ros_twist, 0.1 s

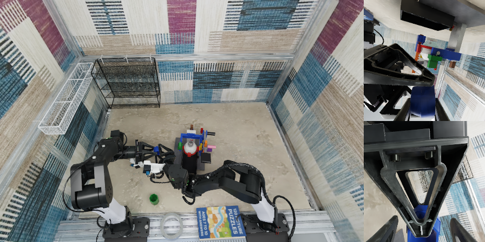R 296 162 168, 86 51 -2, 23 -35 91, 66. L 293 182 172, 15 -95 -26, 97 19 -17, 27. Camera -112 48 915, 62 0 -79, -3 -100 -2

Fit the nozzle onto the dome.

right_twist: {linear: {x: 0.002, y: -0.001, z: -0.010}, angular: {x: -0.04, y: 0.01, z: 0.00}}
right_gripper: {position: 0.067}
left_twist: {linear: {x: 0.000, y: 0.000, z: 0.000}, angular: {x: 0.00, y: 0.00, z: 0.00}}
left_gripper: {position: 0.000}
